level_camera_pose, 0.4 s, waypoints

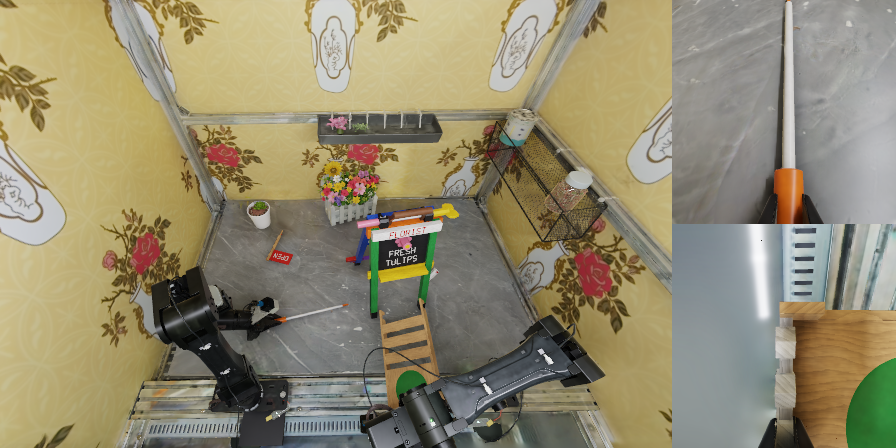R 165 756 57, 13 99 -1, 1 1 100, 10. L -200 874 345, 81 56 21, 25 0 -97, 15. Camera 889, -1 76 65, 100 1 0
R541689264513599499501501600010 L450718336581556521525500403015

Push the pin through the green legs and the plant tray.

R541689264513599499501501600000 L453709336580555524529501404000
